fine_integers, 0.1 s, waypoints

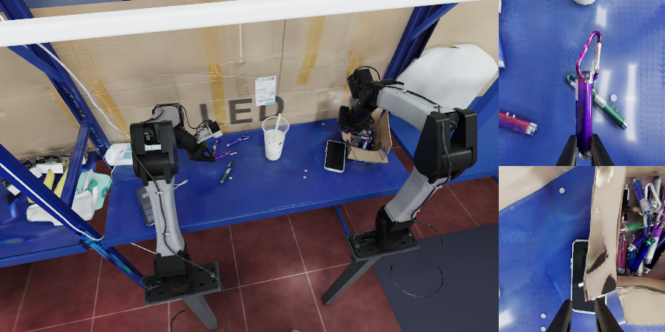R 370 -308 140, 37 -5 -93, -41 -91 -12, 23. L 396 176 62, -14 -63 -76, -95 -14 29, 14. Camera -248 159 815, 61 -12 -79, -19 -98 -1
36989,-30776,13974,-29741,6684,-5904,2314,39604,17576,6159,19563,-15229,3923,1387

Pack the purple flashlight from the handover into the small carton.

35470,-28860,16098,-29579,7525,-6074,2329,38019,15987,9157,19490,-13767,3910,0
